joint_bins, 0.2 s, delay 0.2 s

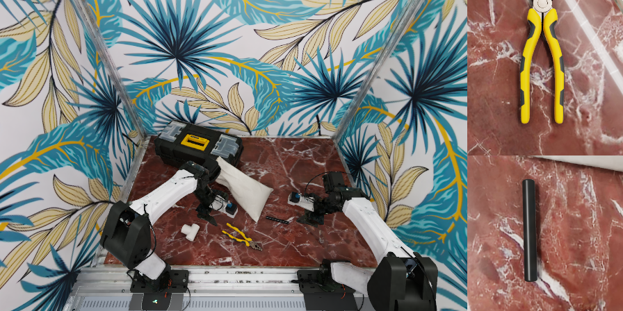R joints 0 68 47 -57 -27 -72, 220 -229 108, 17 45 -88, 96 -28 4, 65. L joints -31 91 72 -69 30 89, 198 87 132, -25 -43 -87, -87 50 1, 74. Camera -104 48 868, 63 -1 -78, 0 -100 2

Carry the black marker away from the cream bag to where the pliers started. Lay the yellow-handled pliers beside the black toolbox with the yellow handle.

128 128 128 128 128 128 184 128 128 128 128 128 128 205
